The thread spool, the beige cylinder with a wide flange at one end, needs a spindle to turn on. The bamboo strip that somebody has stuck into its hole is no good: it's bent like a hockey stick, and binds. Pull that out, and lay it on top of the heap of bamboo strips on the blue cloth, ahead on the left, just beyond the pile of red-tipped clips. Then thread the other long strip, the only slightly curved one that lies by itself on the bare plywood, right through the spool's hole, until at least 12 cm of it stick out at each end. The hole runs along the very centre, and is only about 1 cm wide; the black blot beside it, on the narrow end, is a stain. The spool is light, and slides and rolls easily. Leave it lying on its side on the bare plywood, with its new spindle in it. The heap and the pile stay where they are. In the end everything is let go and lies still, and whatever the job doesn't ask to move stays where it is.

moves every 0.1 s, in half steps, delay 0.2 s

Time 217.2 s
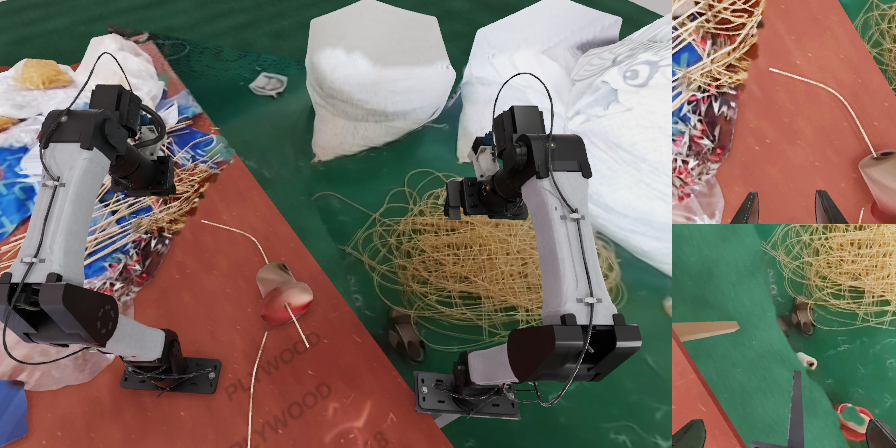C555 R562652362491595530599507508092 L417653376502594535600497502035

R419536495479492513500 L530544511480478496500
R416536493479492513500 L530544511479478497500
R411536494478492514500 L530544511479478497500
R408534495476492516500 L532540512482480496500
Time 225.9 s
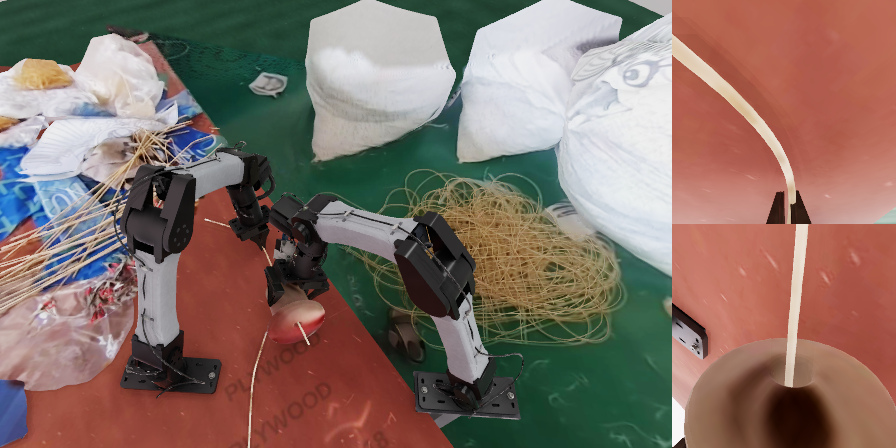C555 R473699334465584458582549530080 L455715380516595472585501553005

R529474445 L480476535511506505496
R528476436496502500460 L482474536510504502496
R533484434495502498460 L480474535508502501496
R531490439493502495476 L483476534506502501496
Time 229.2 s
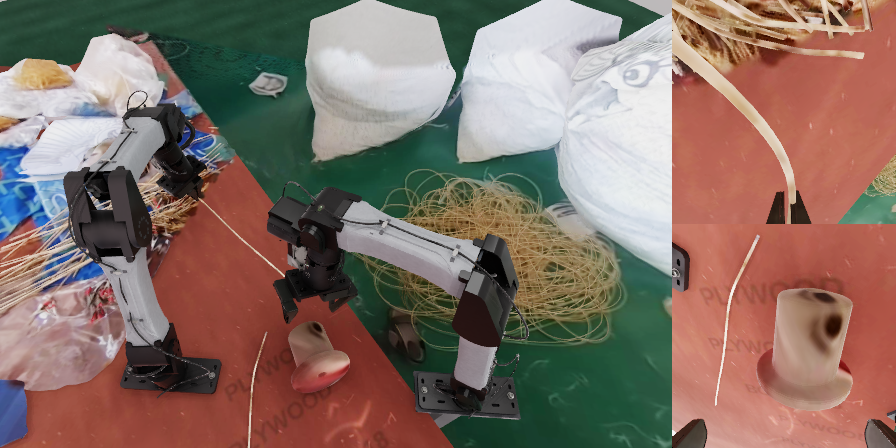C555 R487677319483593467587530539091 L412693403509600505557491582005

R496532500498500490500 L415464495521464503496
R496534500498500490500 L422466494518468504496
R498538499499500488500 L418464492517466501496
R498540499499498488500 L417464494519464502496
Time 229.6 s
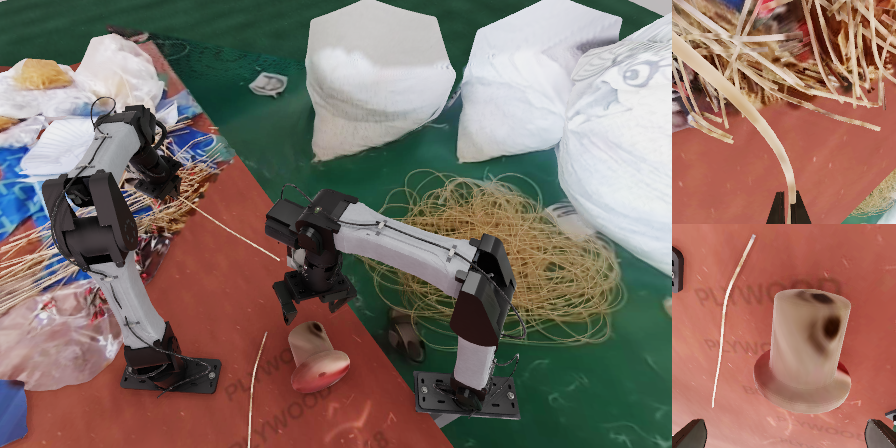C555 R487677319484593467587529539091 L399692404507599513542485590005

R499542497497498488500 L424464495519468502496
R501546498498500486500 L421464491519466502496
R501548498498500486500 L418462492519464502496
R501546498498500486500 L426464494517468501496
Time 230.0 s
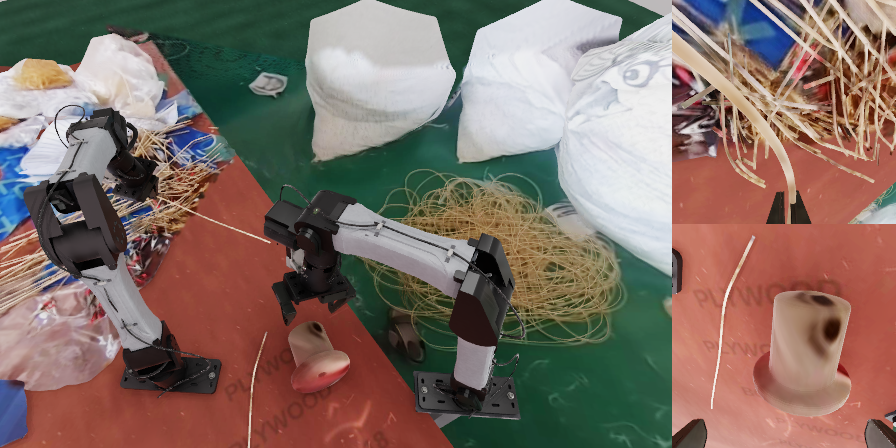C555 R487678319485593467587528540091 L386691404503598520525480595005

R501546498498500486500 L423464492517466501496
R502546496498500486500 L419464495519464502496
R502546496496498485500 L426464494519468502496
R502546496496498485500 L420466493517466501496
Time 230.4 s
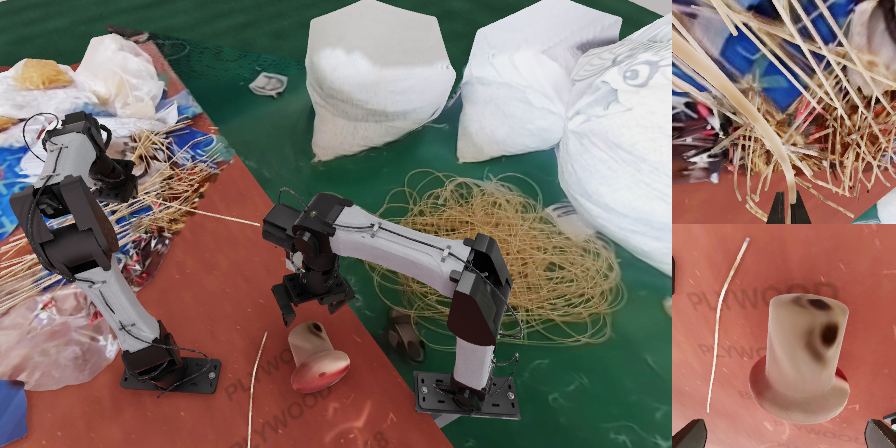C555 R487680319487594468588526540091 L373691403499596526508474596005

R502548496498500486500 L417466494517464501496
R503544497497500488500 L423468497517468501496
R503544497497500488500 L417468500519466502496
R503544497497500488500 L413468503519464502496
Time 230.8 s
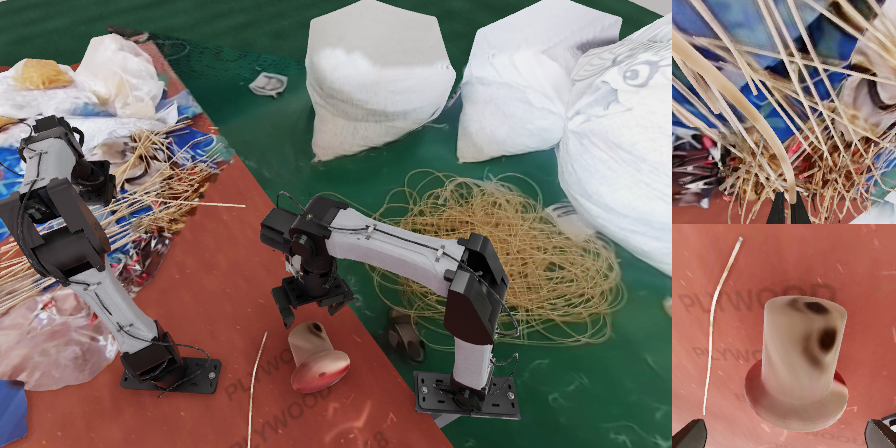C555 R487682319489594468588524541091 L361689402494595532491468594005

R503544497498498486500 L420470504517468501496
R503544497498498486500 L417474505517466501496
R503544497498500486500 L419476506518466504496
R503542497497500488500 L423478506516468503496
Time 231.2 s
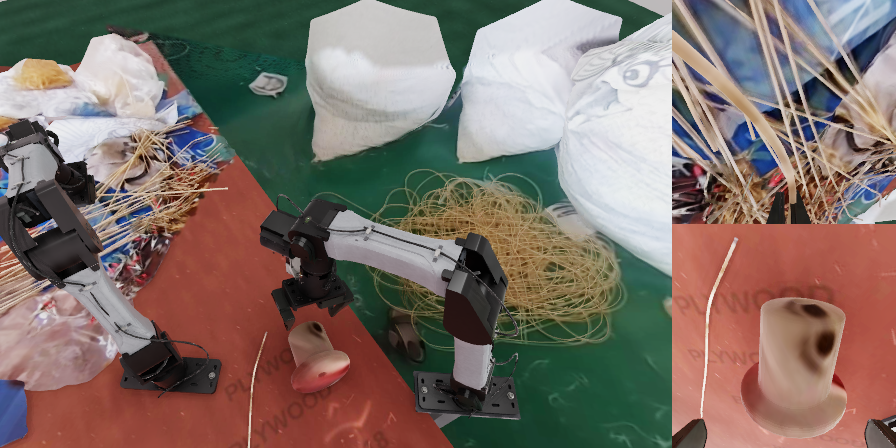C555 R487684319490594469588523541091 L349689401488593536475462589005

R503540497497500488500 L442476503513476501496
R502538495497500488500 L450480504512478503496
R502536495496500489500 L454482506513480506496
R502536496496500489500 L455486504511482505496
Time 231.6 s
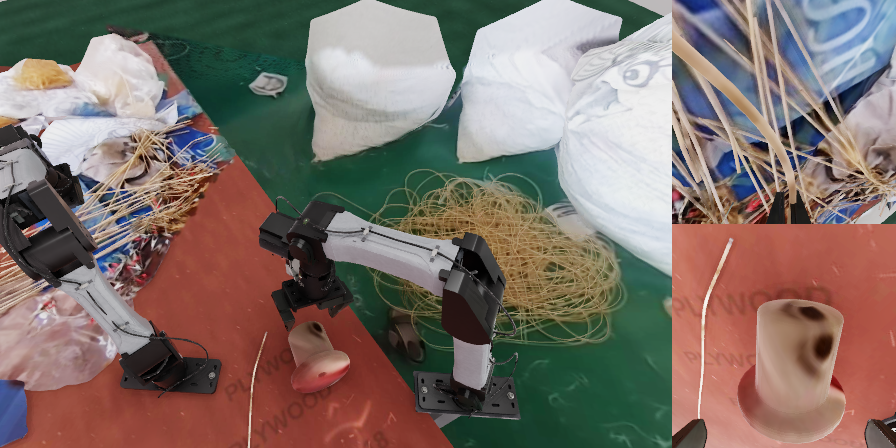C555 R487685319491595469589522541091 L340690401484591539462458583005

R503536497496500489500 L461494498508484501496
R503528497498500490500 L465500495506484501496
R502516496 L469498495505486502496
R500506500 L470498493505486502496
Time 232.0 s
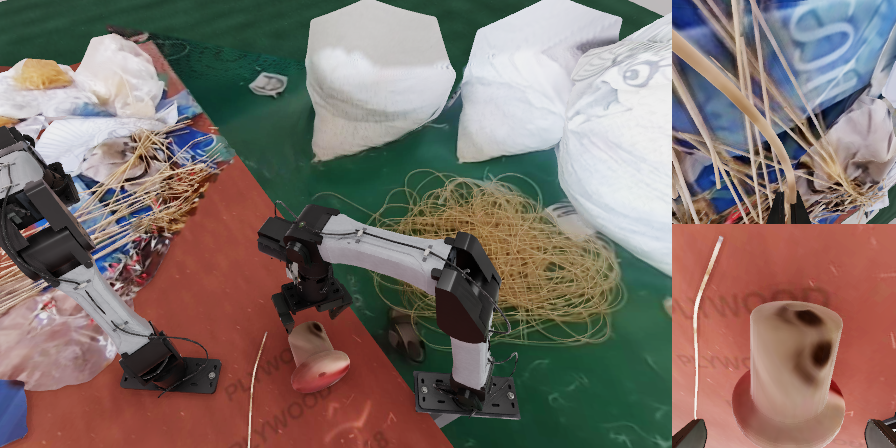C555 R487688318494594468589519541091 L335690403480589542457454577005

L472504490504486502496
L475508487500488500496
L480506485498490499496
L483502488500494500496
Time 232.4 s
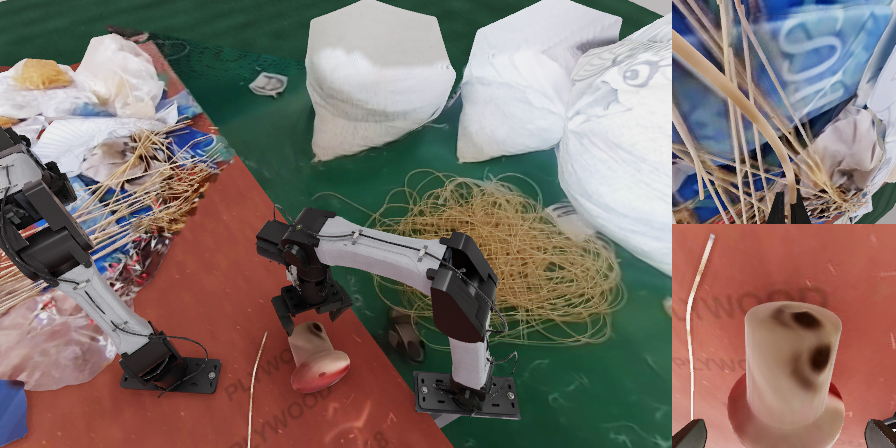C555 R488689318496595468589518541091 L333689404477587544453451573005

L485498489
L485498489
L487498490
L489498491
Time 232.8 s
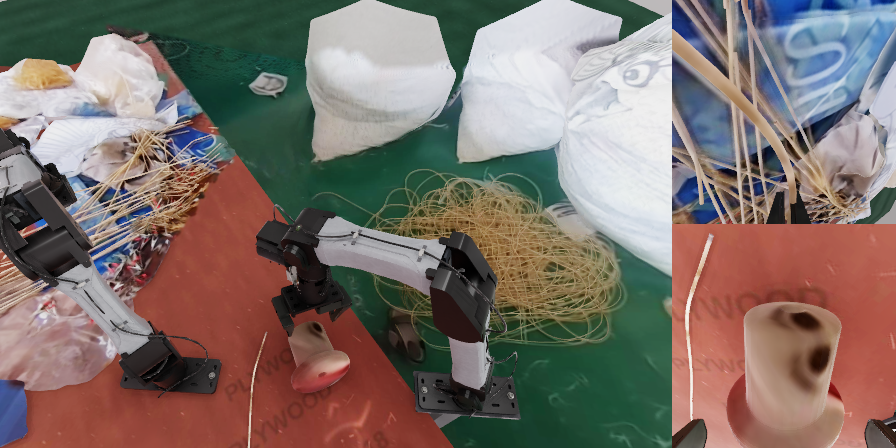C555 R488689318496595468589518541091 L332690403477587544452451572005

L493496495
L497498497
hold
hold
